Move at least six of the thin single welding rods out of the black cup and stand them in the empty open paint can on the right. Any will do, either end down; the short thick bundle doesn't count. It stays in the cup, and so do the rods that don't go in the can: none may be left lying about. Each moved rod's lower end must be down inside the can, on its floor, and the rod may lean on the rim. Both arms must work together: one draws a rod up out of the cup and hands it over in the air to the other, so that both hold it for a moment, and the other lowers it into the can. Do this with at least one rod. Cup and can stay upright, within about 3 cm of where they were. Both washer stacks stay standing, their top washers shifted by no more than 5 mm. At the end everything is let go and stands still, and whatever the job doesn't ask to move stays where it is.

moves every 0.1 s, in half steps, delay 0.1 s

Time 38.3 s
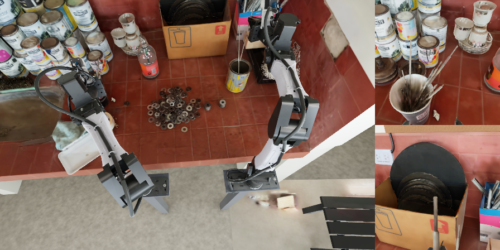C562 R560631438463505593593505536003 L407653382475538589596501527033

hold
R500504497
R500504497
R500504497
R500504497
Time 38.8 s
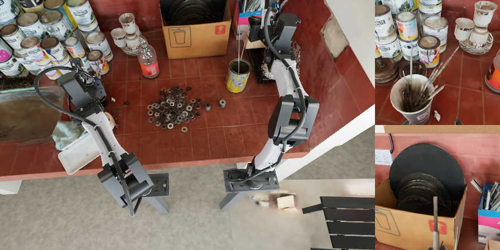C562 R560631438464505593593504536003 L407653382474538589596501527033

R500504497
hold
hold
hold
hold
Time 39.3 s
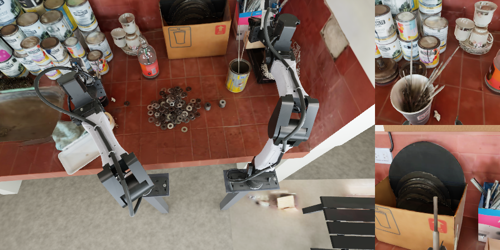C562 R560632438464505593593504536003 L407653382474538589596501527033

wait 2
R500512500497500500498 L500500511503502506500
R501524501494500500498 L502502521504502510500
R504552507489500497498 L505508538506504520500
R504572513484500496498 L507514552507506527500
R504566513486498497498 L509516542503506523500
R503582517482498499498 L507520544502506524500
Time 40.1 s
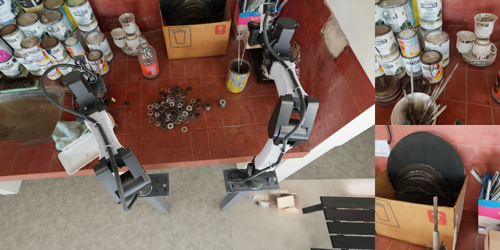C562 R561637438464509593593504536003 L406652389472528592596510526033

R502600521479498499498 L507510549506506531500
R499602521477498497498 L510512549506506528500
R499608521477498497498 L509520551502506527500
R497604520477498497498 L505516555503504528500
R496598518479498499498 L506514554503504525500
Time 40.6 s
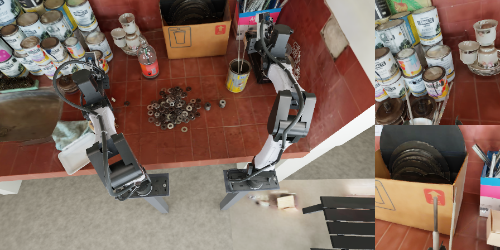C562 R562650439464518592593506535003 L406654398471517594594524524033

R496592518479498499498 L505516549500504520500
R494582514482498499498 L503510542499504513500
R494574511484498499498 L503500540501502510500
R493568510484498499498 L503482537504502510500
R493562510487498499498 L503468534507502510500
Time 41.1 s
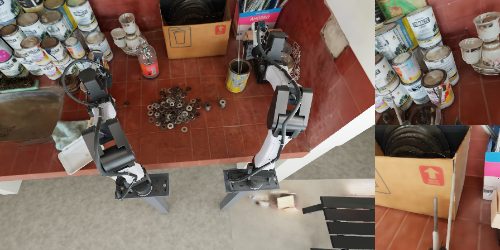C562 R562663441464527589593509535003 L405661407471515595591535522033

R493552510487500499498 L503462528509502508500
R493548507489500500498 L504464527509504506500
R492546509489498500498 L503466528507504504500
R492550509489498500498 L504466530507504504500
R490552507489498500498 L504466530507504504500
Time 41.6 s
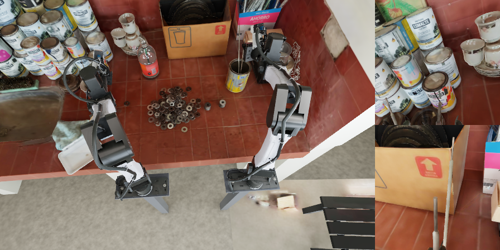C562 R562667442465530589594509534003 L404661410471514595590536523033

R490548507489498500498 L506466528507504504500
R490542507490498499498 L507464524507504504500
R492536506492498500498 L510464518507504504500
R492532506492498500498 L511464517507504504500
R490532504492498500498 L511464517507504504500
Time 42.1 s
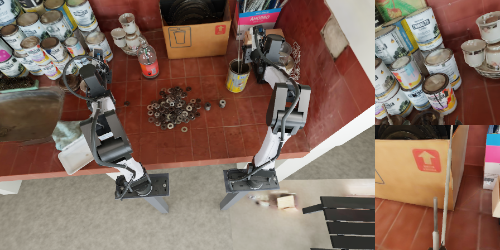C562 R563670443465532588594509534003 L403661413471514595590537522033

R490530504492498500498 L510464515507504504500
R490530504492498500498 L510466515507502504500
R493524504494498500498 L509474511506502503500
R493510504 L506486506
R494500503 L500494503
R494496503
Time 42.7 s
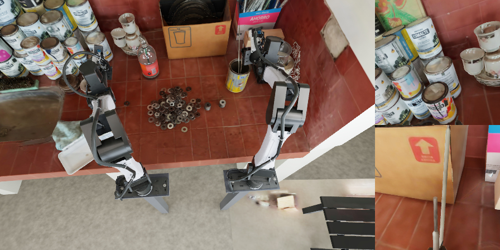C562 R563675443465535587594510533003 L405657415472511595590537522033

R496496501
R496496501
R499494501
R499494501
R500494503
R500494503
R500494503
R500494503
R500494500501500501540 L500500500500500500466
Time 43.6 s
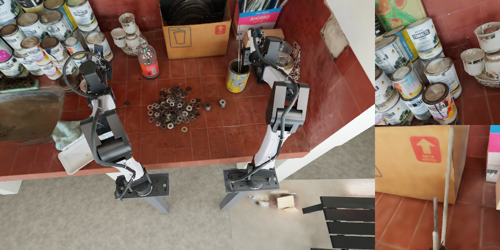C562 R562675443465536587594510534003 L404657415472510595590537523033

R500498500500500500540 L500500500500500500466
R500498500500500500525 L500500500500500500488
hold
hold
hold
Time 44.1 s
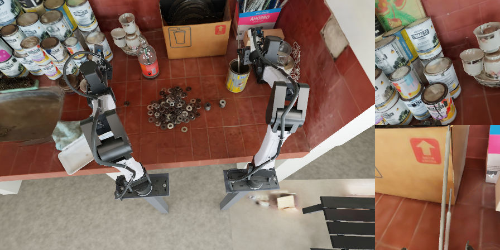C562 R562674443465535587594510534043 L405657415472511595590537522002

hold
R503494491
R507490484
R511478469 L500492497
R515464453 L500486497
R501446439506494500500 L503468494503500497499
R491440435509490503500 L507452493
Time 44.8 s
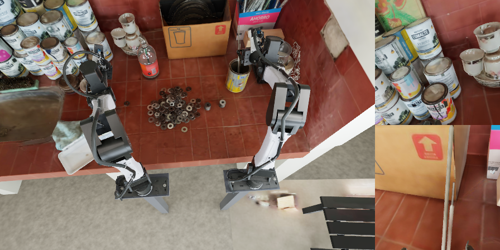C562 R562674441465537586594511534043 L405657415472511595590537522002

R467444439507484504500 L516430493
R447456442506478506500 L523408491508500497499
R453472454504480504500 L524414490510502499499
R440474452504478504500 L527412490510500499499
R430470451504476504500 L528416491506500497499
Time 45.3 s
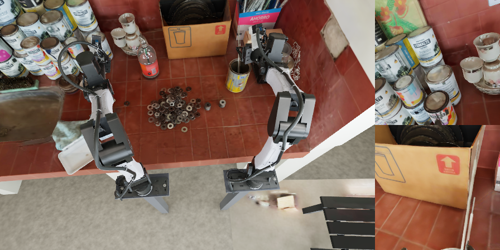C562 R557662433458532585591510541043 L406647416472511595590537522002

R439472454504478504500 L527426493506500497499
R437466452506478506500 L528412491508500497499
R435466450506476506500 L530408490507498496499
R442474454503478506500 L527420490507498496499
R437470452503478506500 L528412488508498497499
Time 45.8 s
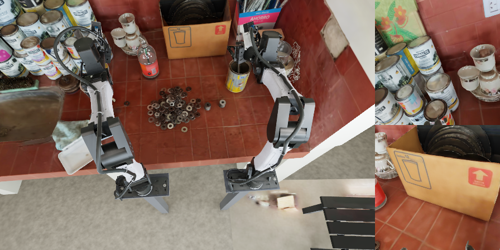C562 R546656429449528581586509551043 L411637417473513595590537521002

R436466451504476507500 L528414488507498496499
R445468457504480507500 L527424490507500496499
R442460454504478507500 L525424491507500496499
R436454451506478508500 L524430493
R445454457507480507500 L521440496504500496499
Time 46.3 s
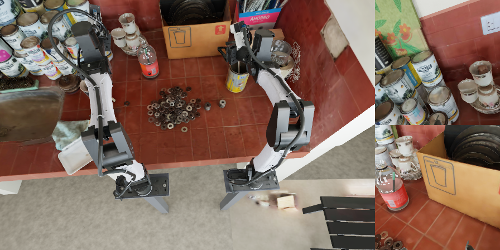C562 R535652424439525575579510561043 L415622417473510596590537522002

R443444455509478508500 L520444500503502494499
R440436455509478508500 L517458503497504492499
R446440458509480508500 L516468504497504492499
R443436455511480508500 L518460501500506492499
R440434452510478510500 L520458500499508490499
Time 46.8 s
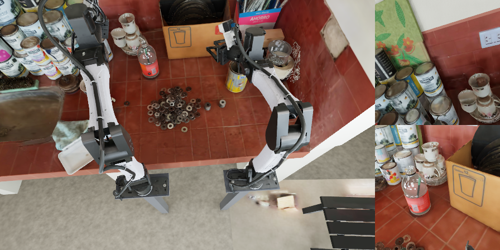C562 R521647418429522566569510571043 L419607416474509596590537521002

R449438458509480508500 L517468503500508492499
R446436455509478508500 L527474498500512489499
R443436452509478508500 L538484495497518486499
R450444457509480508500 L538488495497518486499
R447446457507480507500 L554494488498526484499
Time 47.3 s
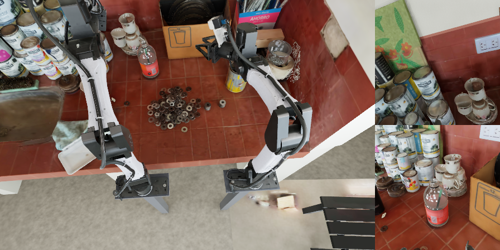C562 R509638412420517558560508580043 L421599415477510597592534518002

R445446457506478508500 L568506480497534480499
R452450461506480508500 L563510478496532482499
R447456462504480507500 L575508467497536480499
R442462462503478506500 L585512457496540476499
R449468469503480506500 L576518463494536477499
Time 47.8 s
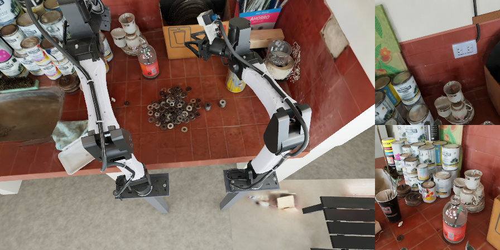C562 R500630407415512551551505586043 L428598414491511599596529506002

R446472469500480506500 L580522464493538476499
R442470468500478506500 L585528463493542476499
R450474471499480504500 L573528468491536477499
R447470468501480504500 L578524467491540477499
R443468469501478504500 L585524465493542476499
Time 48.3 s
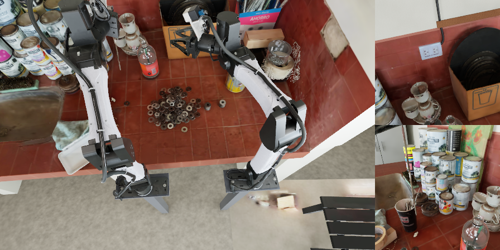C562 R486622401408507539539502592043 L441600408514512598597518484002

R450474471501480504500 L573524468493538479499
R447480476499482504500 L580522467493538479499
R448484482499484504500 L580522467493536479499
R453488485497486503500 L573520468493532482499
R462496493496492501500 L563518470493524484499
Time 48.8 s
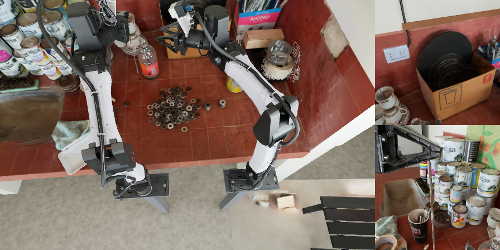C562 R475616397404504529529500596043 L453602404535511593593509464002

R470498499496494501500 L556516471494518486499
R472500500 L552514473494514489499
R477504503 L545514474493512490499
R482504504 L537514477494508492499
R489504503 L525516483494506492499
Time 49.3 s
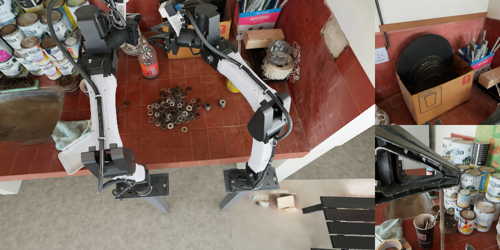C562 R469615396403503525525500597043 L462602402543510590590505456002

R490502504 L520516486493504493499
R490504507 L520516486493502493499
R489504509 L521516484493502493499
R489506509 L522516483494500494499
R490506507 L517514486494500494499
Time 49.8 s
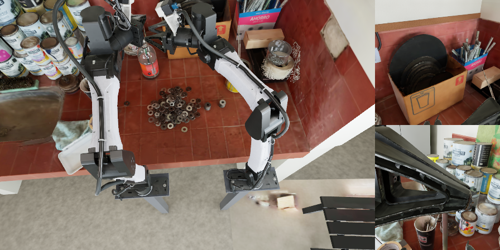C562 R466615396403503524524500597043 L467603401546510588588504453002

R494506506 L510514487494500494499
R497504506 L504514490494500494499
R500504506 L504514490493500496499
R500504506 L504514490493500496499
R499506504 L506514489494500494499
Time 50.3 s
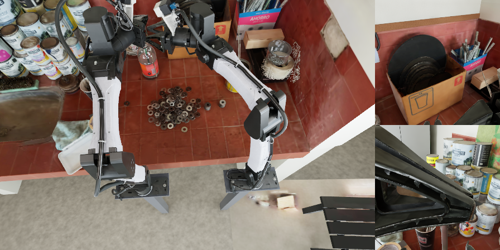C562 R465615397403503524524500597043 L468602400546509588588503454002

R499504504 L504514490493500496499
R500504503 L501510493
L500506497
hold
hold
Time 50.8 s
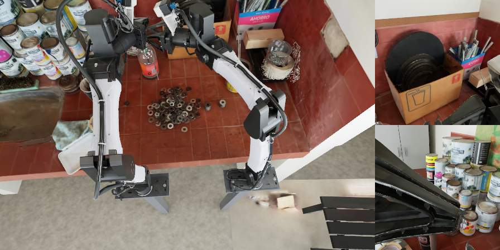C562 R465616397403504525525502597043 L468604399546511588589500454002

hold
hold
hold
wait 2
R500500500501500499460
R500500500500500500460
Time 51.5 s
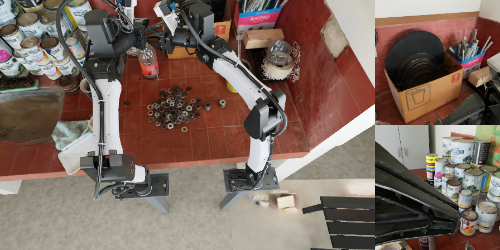C562 R465616397403504525525502597031 L468604399546511588589500454002

R500500500500500500481
R504498504
R503498503
R503498503
R503498503
